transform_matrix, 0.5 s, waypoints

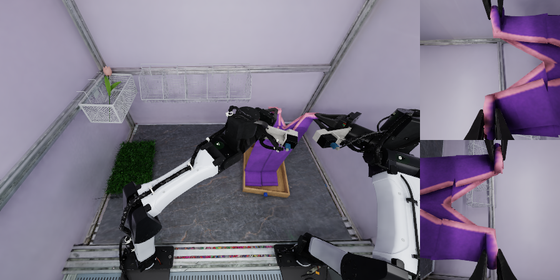R 337 -301 430, 81 57 -12, 16 -2 99, 12. L 352 -158 439, 70 -72 0, 1 2 -100, 11. Camera -51 57 790, 64 -1 -77, -2 -100 0
right matrix: -0.564 0.162 0.810 0.337 0.818 -0.024 0.575 -0.301 0.112 0.987 -0.119 0.430; gripper: 0.012
left matrix: -0.719 0.013 0.695 0.352 -0.695 0.018 -0.719 -0.158 -0.022 -1.000 -0.004 0.439; gripper: 0.011

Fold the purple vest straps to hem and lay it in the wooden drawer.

right matrix: -0.534 0.210 0.819 0.397 0.834 -0.033 0.551 -0.312 0.143 0.977 -0.157 0.372; gripper: 0.000
left matrix: -0.745 -0.016 0.667 0.414 -0.667 0.021 -0.745 -0.179 -0.002 -1.000 -0.027 0.370; gripper: 0.000
